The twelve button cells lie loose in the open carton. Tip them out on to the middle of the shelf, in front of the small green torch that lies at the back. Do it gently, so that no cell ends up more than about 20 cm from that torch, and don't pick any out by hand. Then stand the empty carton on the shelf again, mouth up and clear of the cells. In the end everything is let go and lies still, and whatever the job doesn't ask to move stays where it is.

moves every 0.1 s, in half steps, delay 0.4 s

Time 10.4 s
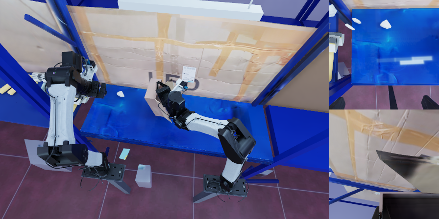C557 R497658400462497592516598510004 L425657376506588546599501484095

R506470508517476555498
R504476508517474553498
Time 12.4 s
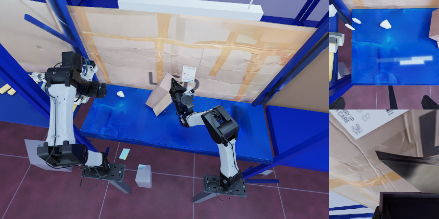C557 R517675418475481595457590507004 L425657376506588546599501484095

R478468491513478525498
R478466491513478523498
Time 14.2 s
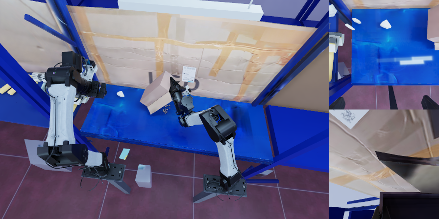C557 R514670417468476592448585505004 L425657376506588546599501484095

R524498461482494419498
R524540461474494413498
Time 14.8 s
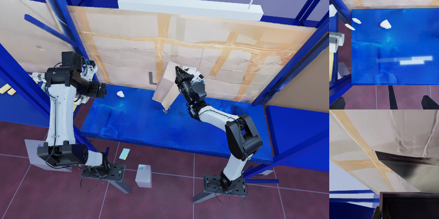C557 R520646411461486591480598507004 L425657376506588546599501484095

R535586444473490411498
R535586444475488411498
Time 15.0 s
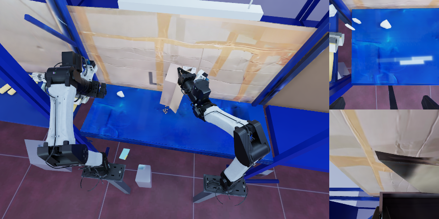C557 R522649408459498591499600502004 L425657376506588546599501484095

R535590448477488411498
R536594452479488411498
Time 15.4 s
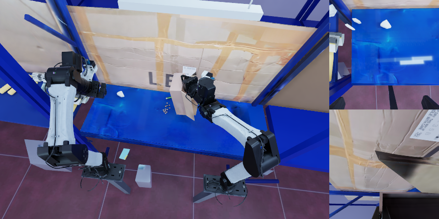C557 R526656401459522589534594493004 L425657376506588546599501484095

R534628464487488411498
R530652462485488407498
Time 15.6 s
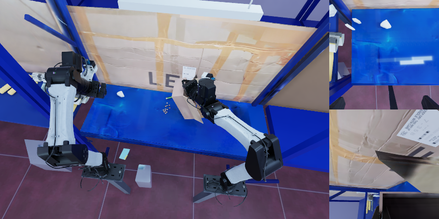C557 R528664398462535586554584489004 L425657376506588546599501484095

R528678465481490405498
R529694471481492403498
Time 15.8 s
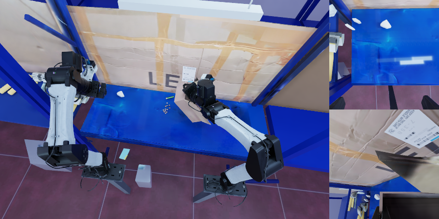C557 R529667397466540585563577489004 L425657376506588546599501484095

R529698477483494401498
R533690480485494401498
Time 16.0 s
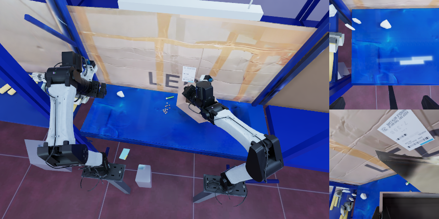C557 R530676395473547584578562491004 L425657376506588546599501484095

R533662484489494408498
R535638486494496416498
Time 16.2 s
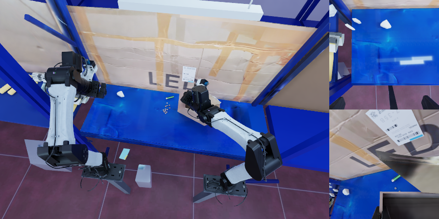C557 R530686394478552582585551490004 L425657376506588546599501484095

R539608486495498434498
R541588482495500448498
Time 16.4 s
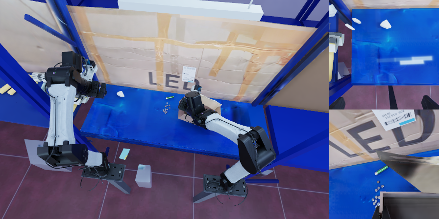C557 R530701393487559580594534490004 L425657376506588546599501484095

R541570480492500458498
R539570476488500465498
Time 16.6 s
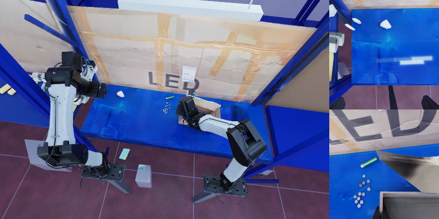C557 R529711393494561579597521491004 L425657376506588546599501484095

R535570470484498467498
R534568468482498469498
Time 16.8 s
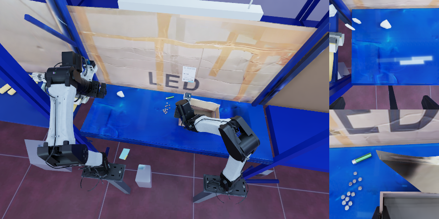C557 R529715394499559581599514492004 L425657376506588546599501484095

R532566466481498471498
R532568464481498471498
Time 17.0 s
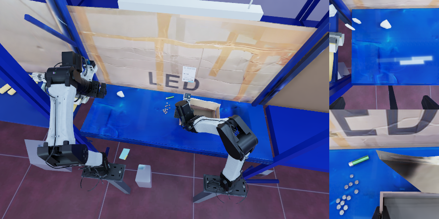C557 R530715395501557582599512491004 L425657376506588546599501484095

R532568464481498471498
R532568464481498471498
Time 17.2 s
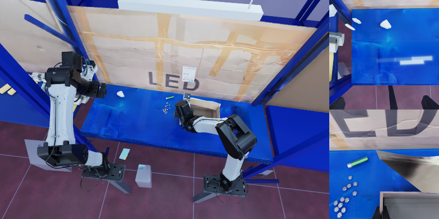C557 R530715395501556583599511491004 L425657376506588546599501484095

R530562466481498473498
R527548473483500479498
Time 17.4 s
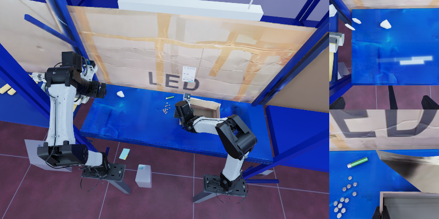C557 R530715395501556583599511491004 L425657376506588546599501484095

R521532479487502487498
R513518485492502492498
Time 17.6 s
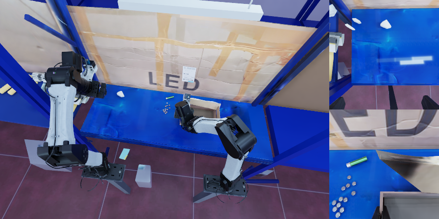C557 R531718394503557582600506493004 L425657376506588546599501484095

R510510492494502496498
R506502496
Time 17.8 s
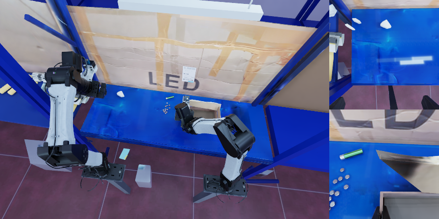C557 R533722392505560580600501493004 L425657376506588546599501484095

R504500498
R504500498
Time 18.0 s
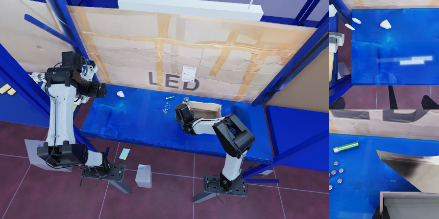C557 R534723391506561579600499493004 L425657376506588546599501484095

hold
hold
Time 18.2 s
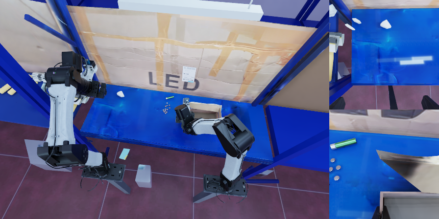C557 R534724391506561579600499493004 L425657376506588546599501484095

hold
hold
hold
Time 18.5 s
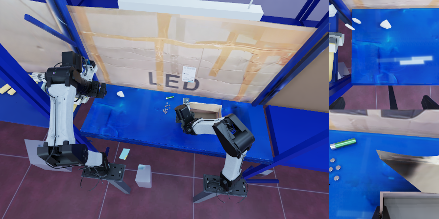C557 R534724391507562579600499493004 L425657376506588546599501484095

R500500498498500498532
R500500498498500498532
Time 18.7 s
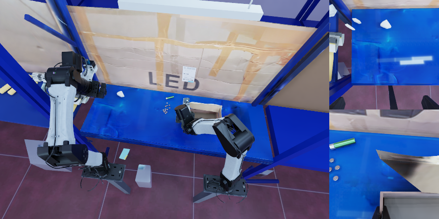C557 R534724391507562578600499492004 L425657376506588546599501484095

R496480496500498500528
R490456501504498504507
R488418491506498506524
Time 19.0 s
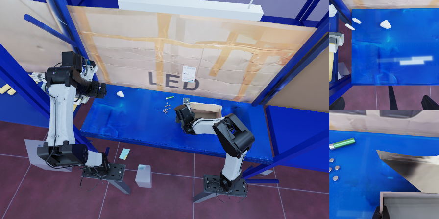C557 R535724391508562578600498492013 L425657376506588546599501484095

R483390483506498508521
R480376469506498508540
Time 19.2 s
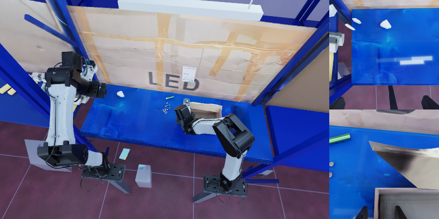C557 R536725390510564576599495491037 L425657376506588546599501484095

R482380459504498506535
R488428467500498502521
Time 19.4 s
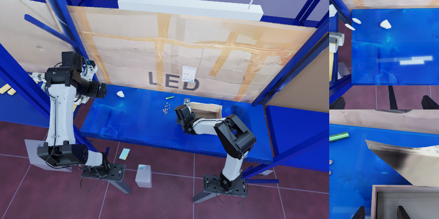C557 R536719389510564577599495491055 L425657376506588546599501484095

R495472480
R498504492
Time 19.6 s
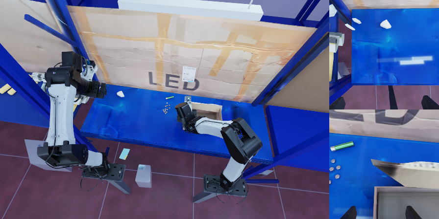C557 R535710387509562578600497491075 L425657376506588546599501484095

R494510496
R490502503
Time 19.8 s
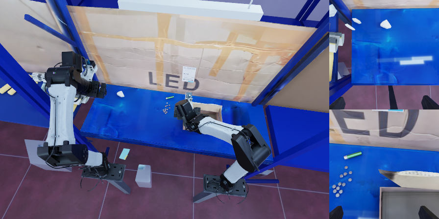C557 R534700384508560579600498491094 L425657376506588546599501484095

R488500505
R486500505
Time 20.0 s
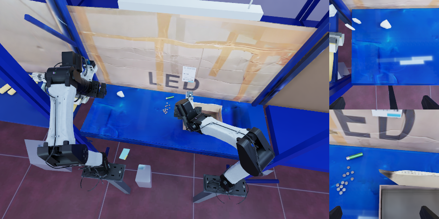C557 R535701383509562578600496491094 L425657376506588546599501484095

R488500505
R488500505
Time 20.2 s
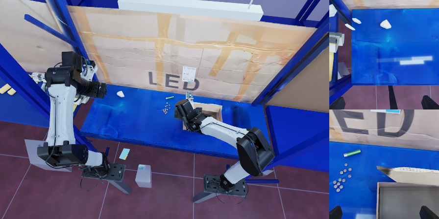C557 R535701383510562578600496491094 L425657376506588546599501484095

R490500504
R492502502
R492500502
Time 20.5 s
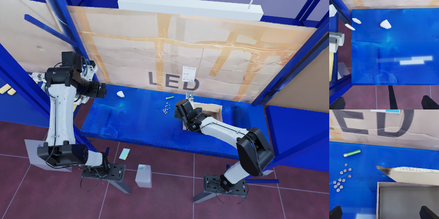C557 R535701383509562578600496491094 L425657376506588546599501484095

R494500500
hold
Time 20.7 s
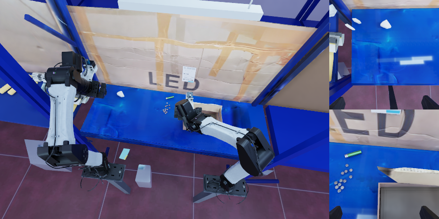C557 R535701383509562578600497491094 L425657376506588546599501484095

hold
hold
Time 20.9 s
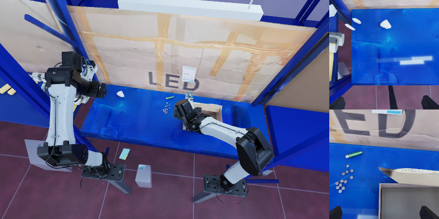C557 R534701383508561578600497491094 L425657376506588546599501484095

hold
hold
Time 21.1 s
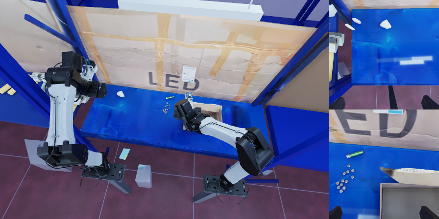C557 R534701383508562578600497492094 L425657376506588546599501484095

hold
hold
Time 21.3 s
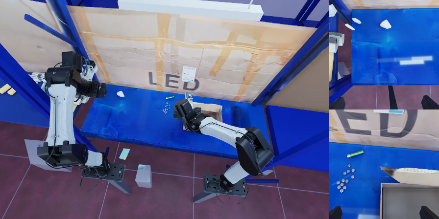C557 R534701383508562578600498492094 L425657376506588546599501484095

hold
hold
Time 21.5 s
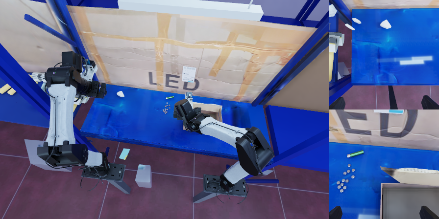C557 R534701383508562578600498492094 L425657376506588546599501484095

hold
hold
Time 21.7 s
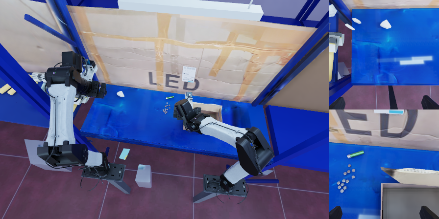C557 R534701383508562578600498492094 L425657376506588546599501484095

hold
hold
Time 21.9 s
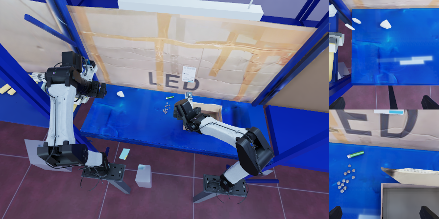C557 R534701383508562578600498492094 L425657376506588546599501484095

hold
hold
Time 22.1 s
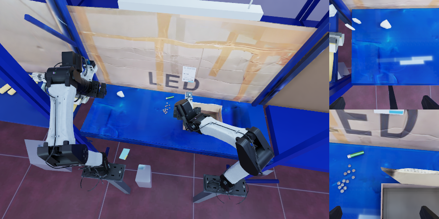C557 R534701383508562578600498492094 L425657376506588546599501484095

done
